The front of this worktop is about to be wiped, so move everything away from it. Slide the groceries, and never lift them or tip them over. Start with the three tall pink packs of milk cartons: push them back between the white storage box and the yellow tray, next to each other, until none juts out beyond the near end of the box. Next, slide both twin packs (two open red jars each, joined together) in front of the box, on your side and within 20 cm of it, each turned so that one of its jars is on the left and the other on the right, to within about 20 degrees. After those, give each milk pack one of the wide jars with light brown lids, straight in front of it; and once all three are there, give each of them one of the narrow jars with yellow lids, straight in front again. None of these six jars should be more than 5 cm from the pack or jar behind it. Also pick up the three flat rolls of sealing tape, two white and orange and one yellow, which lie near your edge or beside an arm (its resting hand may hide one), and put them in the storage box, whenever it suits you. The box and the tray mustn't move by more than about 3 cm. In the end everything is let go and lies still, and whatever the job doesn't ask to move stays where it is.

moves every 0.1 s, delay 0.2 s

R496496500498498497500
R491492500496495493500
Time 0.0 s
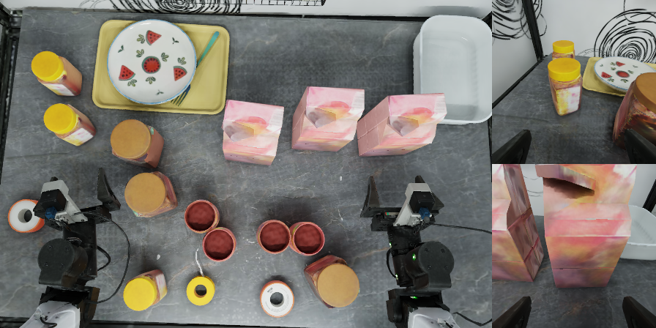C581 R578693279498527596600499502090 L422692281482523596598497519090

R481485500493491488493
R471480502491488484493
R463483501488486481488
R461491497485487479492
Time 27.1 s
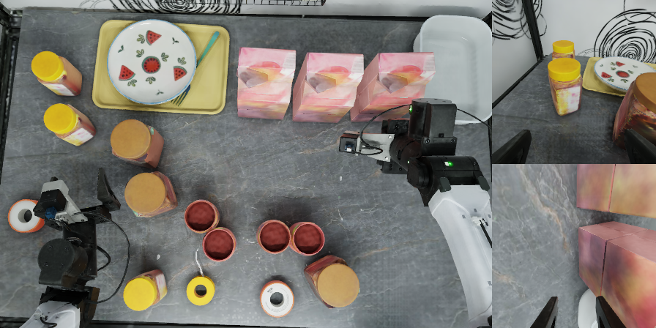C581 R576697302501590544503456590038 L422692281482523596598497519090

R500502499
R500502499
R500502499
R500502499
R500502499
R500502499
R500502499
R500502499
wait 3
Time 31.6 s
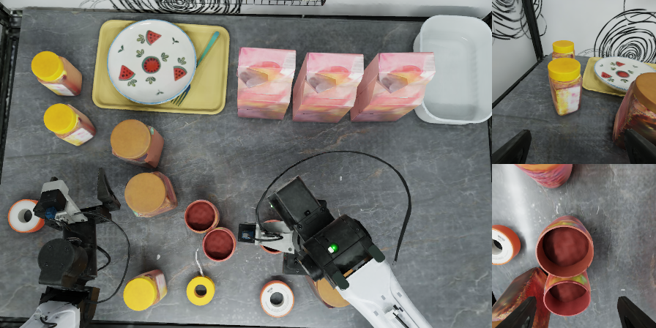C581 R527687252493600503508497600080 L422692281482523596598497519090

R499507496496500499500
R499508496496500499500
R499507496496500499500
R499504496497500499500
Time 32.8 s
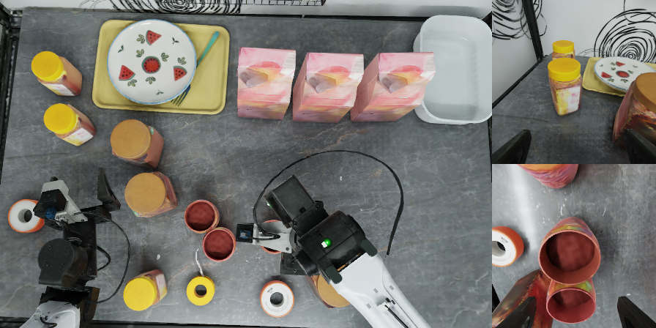C581 R527690251494600500508501600080 L422692281482523596598497519090

R498509499
R496519498
R496530498
R495534499
R495529502
R495523503503500503500
R494513505504500503495
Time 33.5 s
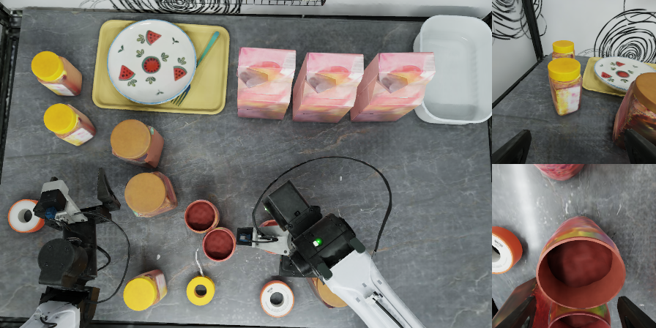C581 R527697249496600497508503600080 L422692281482523596598497519090

R495506505503500503495
R495501505503500502495
R496501503502500502495
R497501502502500501495
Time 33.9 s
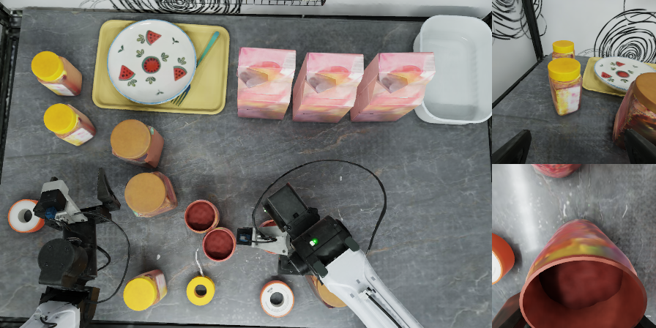C581 R527702249495600498508502600076 L422692281482523596598497519090

R497501502501500501495
R498501501501500501495
R499501500501500500495
R500501499500500500495
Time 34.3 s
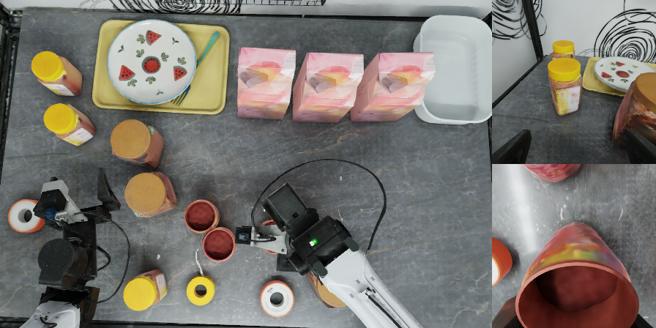C581 R526703249494600499508501600069 L422692281482523596598497519090

R500500499500500500495
R500499500500500500495
R500499500500500500495
R501499500500500500495
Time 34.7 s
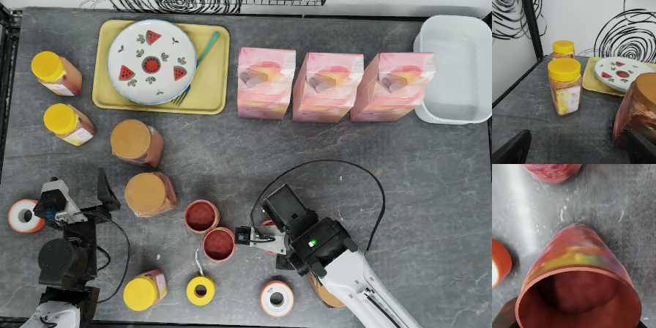C581 R526703249494600500508501600063 L422692281482523596598497519090

R500499500500500500495
R500499500500500500495
R500499500500500500495
R500499500500500500495
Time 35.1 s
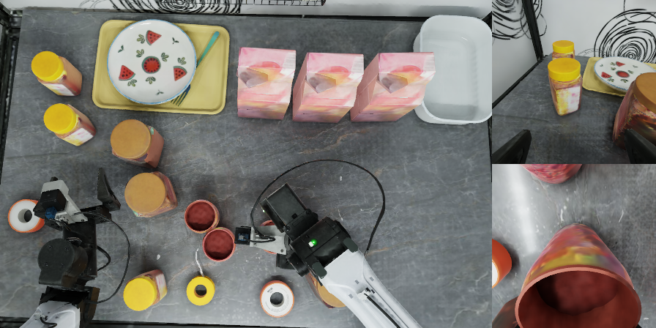C581 R526703249494600500508501600056 L422692281482523596598497519090

R500499500500500500495
R504497502500503500509
R507494504500506500500
R512494508500512500500
